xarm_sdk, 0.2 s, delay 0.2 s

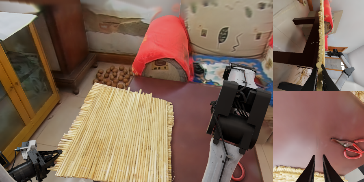R 439 -319 55, -1 1 -100, -94 -35 1, 21. L 228 256 26, 79 -59 -17, 12 -12 99, 11. Camera -97 -87 631, 76 14 -63, 18 -98 0
right.set_servo_cartesian([439.3, -318.7, 55.4, 179.5, 0.8, -69.8])
right.set_gripper_position(190)
left.set_servo_cartesian([228.0, 255.7, 25.7, 99.5, -1.5, 53.2])
left.set_gripper_position(103)

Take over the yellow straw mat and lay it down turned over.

right.set_servo_cartesian([398.3, -291.8, 107.2, 184.4, -11.9, -61.5])
right.set_gripper_position(537)
left.set_servo_cartesian([222.9, 248.5, 109.0, 101.7, 0.4, 50.9])
left.set_gripper_position(0)
